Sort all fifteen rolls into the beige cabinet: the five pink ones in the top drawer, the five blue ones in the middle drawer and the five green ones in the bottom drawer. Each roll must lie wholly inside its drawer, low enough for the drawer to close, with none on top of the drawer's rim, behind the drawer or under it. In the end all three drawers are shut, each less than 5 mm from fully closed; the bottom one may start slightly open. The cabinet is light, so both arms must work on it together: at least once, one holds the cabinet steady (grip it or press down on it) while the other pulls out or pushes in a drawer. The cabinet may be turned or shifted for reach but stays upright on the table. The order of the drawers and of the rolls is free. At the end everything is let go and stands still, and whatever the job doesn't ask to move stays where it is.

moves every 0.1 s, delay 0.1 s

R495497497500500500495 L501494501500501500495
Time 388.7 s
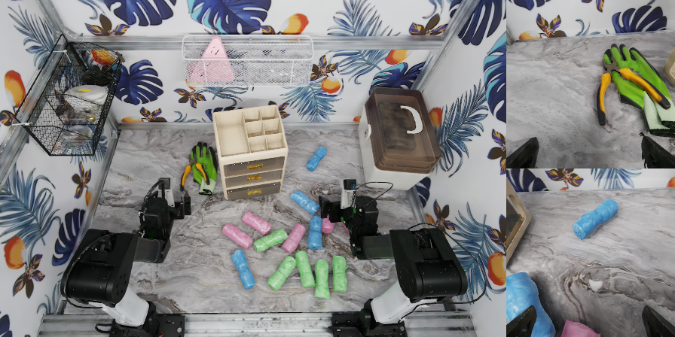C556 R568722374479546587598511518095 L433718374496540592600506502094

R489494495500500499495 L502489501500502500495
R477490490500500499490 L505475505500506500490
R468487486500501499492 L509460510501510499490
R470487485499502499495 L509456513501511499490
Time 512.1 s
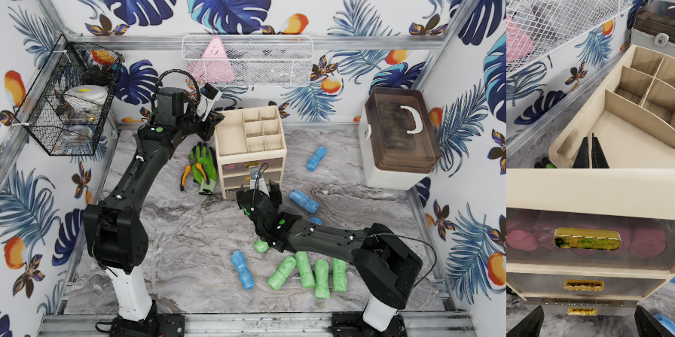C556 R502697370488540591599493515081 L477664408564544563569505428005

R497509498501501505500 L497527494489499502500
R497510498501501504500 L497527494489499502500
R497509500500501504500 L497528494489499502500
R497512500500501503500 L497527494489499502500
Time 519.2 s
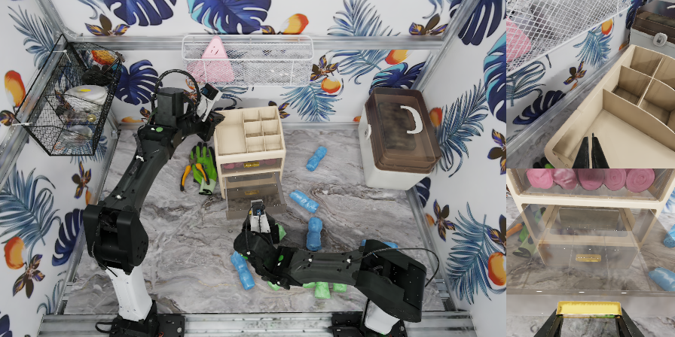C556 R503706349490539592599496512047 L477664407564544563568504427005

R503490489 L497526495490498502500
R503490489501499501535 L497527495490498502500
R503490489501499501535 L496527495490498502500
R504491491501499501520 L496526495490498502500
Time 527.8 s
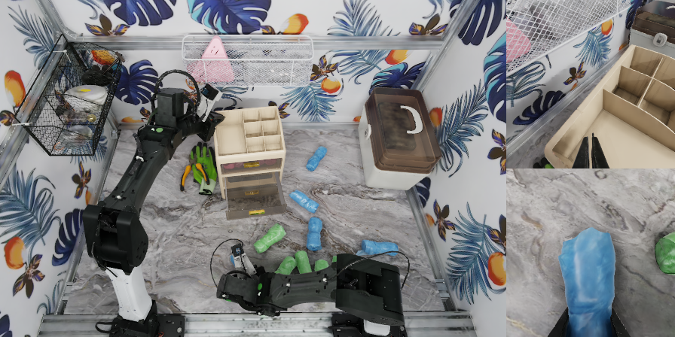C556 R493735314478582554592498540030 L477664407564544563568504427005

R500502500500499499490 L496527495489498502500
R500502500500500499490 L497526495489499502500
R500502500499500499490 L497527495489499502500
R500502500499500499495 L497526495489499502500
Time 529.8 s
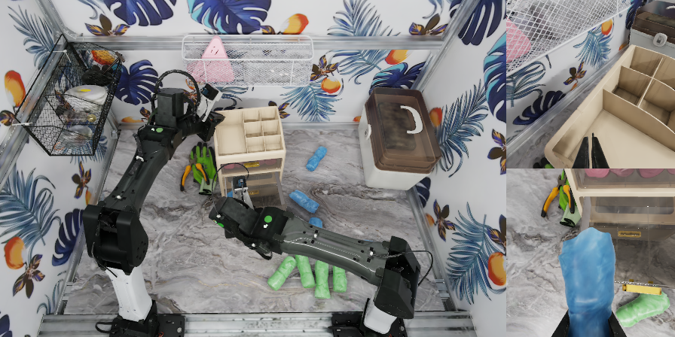C556 R489689346479577560597511519027 L477664407564544563568504427005

R492494535495503504500 L497526495489499502500
R491490533497503506500 L497527495489499502500
R492488528498503506500 L497526495490499502500
R492488521499502505500 L497526495489498502500
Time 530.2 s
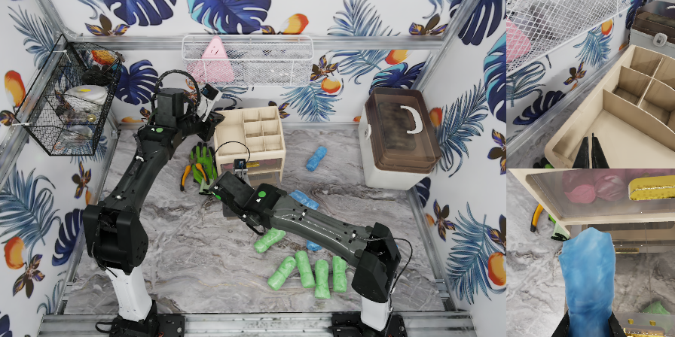C556 R488691357481580557598514513027 L477664407564544563568504427005

R492492516499501505500 L497526495489498502500
R493494512500500504500 L497526495490499502500
R494496510500500504500 L497526495489499502500
R493494510501500504500 L497526495490499502500
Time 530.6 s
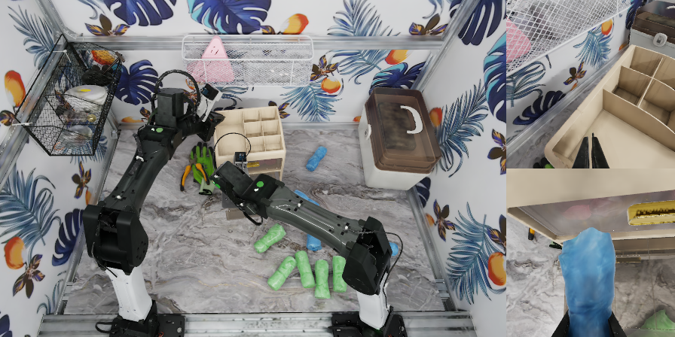C556 R488693361482582555598514511027 L477664407564544563568504427005

R492492509502499505500 L497526495490498502500
R492492507503499505500 L497526495489498502500
R492493507503499505500 L497526495489499502500
R492496506503499505500 L497526495489499502500
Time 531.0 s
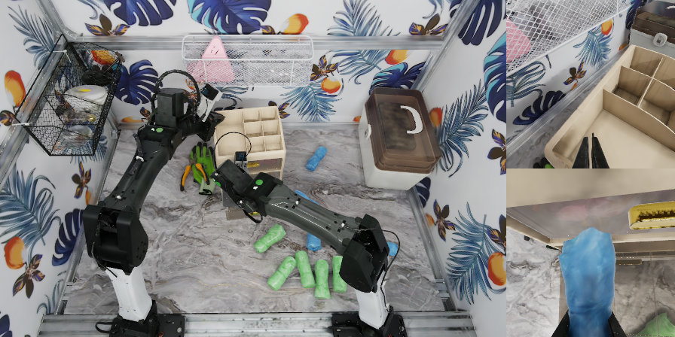C556 R487694363481582555598515511027 L477664407564544563568504427005

R494497504502499504500 L497526495489499502500
R495496503502500503500 L497526495490498502500
R495493503502500503500 L497526495490498502500
R495493503502500503500 L497526495489499502500
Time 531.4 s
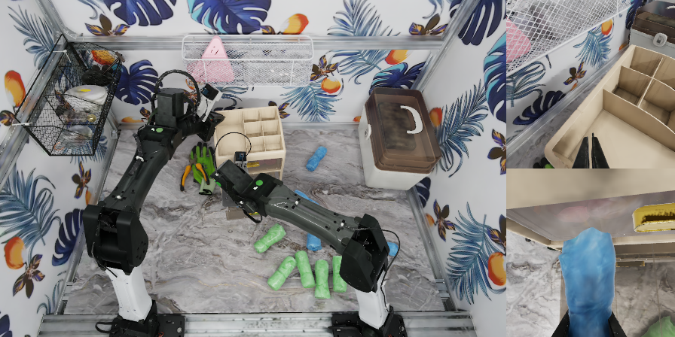C556 R487695363481582555598516511027 L477664407564544563568504427005

R494493503502500503500 L496526495489498502500
R494493503502500503500 L497527495489499502500
R495492503502500504500 L497526495490499502500
R495492503502500504500 L497526495489499502500
R495491503502500504500 L497527495489499502500
R495491503502500504500 L497527495490498502500
R495491503502500503500 L497526495490498502500
R495491503502500503500 L497527495489499502500
R495491503502500503500 L496527495489498502500
R495491503502500504500 L497526495490499502500
R495491503502500504500 L497526495489499502500
R495491503502500503500 L497527495489499502500
R496491503502500503500 L497526495489499502500
R496492503502500503500 L497526495489499502500
R496492503502500503500 L497526495490498502500
R496491503502500503500 L497526495490498502500
R496492503502500503500 L497526495489499502500
R496491503502500503500 L496527495489498502500
R496491503502500503500 L497526495490499502500
R496492503502500503500 L497526495489499502500
R496492503502500503500 L497527495489499502500
R495494500501500503500 L497526495490499502500
R493497498501500503500 L497526495490499502500
R493504498500500503500 L497526495489499502500
R493511497 L497527495489499502500
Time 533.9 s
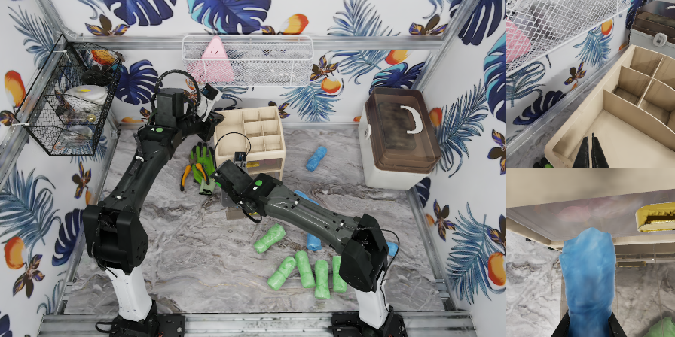C556 R487695363481581555598516511027 L477664407564544563568504427005

R495518499 L497527495489498502500
R495520501 L497527495489498502500
R493514503501500504500 L497527495489499502500
R492509504502500504500 L497526495489499502500
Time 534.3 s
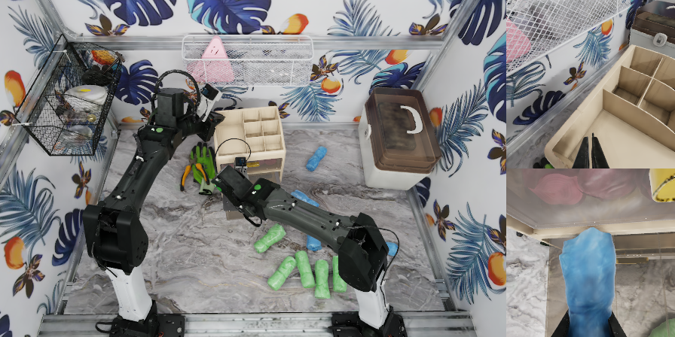C556 R487703363482583553598515511027 L477664407564544563568504427005

R492502503502500504500 L497526495490499502500
R493499502502500504500 L497526495490499502500
R494499501501500503514 L497527495489499502500
R495499501501500503512 L497526495489499502500
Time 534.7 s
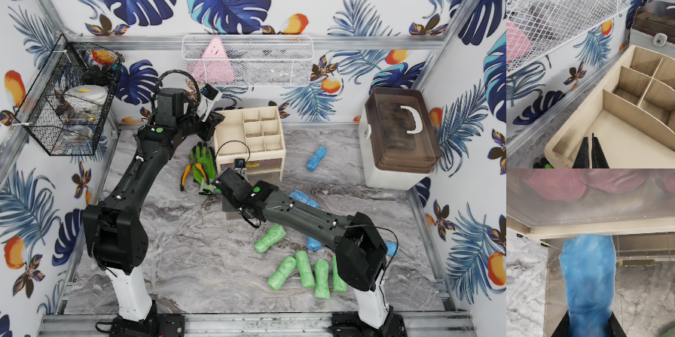C556 R486704363480581554598517511032 L477664407564544563568504427005

R496499500500500502507 L497527495489498502500
R495499499 L497527495490498502500
R496500498 L497526495490499502500
R495500498 L497526495489499502500
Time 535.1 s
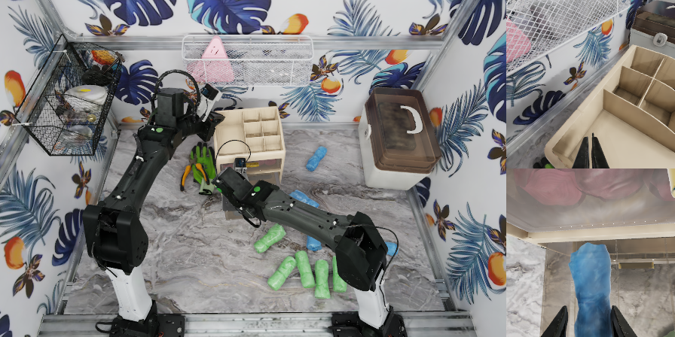C556 R486703364480581555598517511039 L477664407564544563569504427005

R496494498 L497526495490499502500
R497488497 L497526495490499502500
R500477496 L497526495490499502500
R501466496 L497526495490499502500
R510464491501501502525 L497527495489499502500
